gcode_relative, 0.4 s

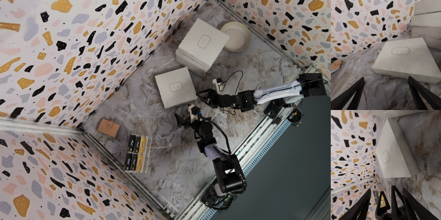R 371 -22 121, 82 26 -51, -49 -14 -86, 66. L 401 87 81, 94 -21 -27, -28 -92 -26, 91. Camera 367 282 1164, 10 -13 -99, -79 -62 0

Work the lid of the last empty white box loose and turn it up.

T1 G91 G1 X-8.9 Y-3.2 Z-15.0 A-14.8 B-2.9 C6.2 S65.7
T2 G91 G1 X11.5 Y22.4 Z-2.0 A-0.6 B8.5 C-14.3 S91.7
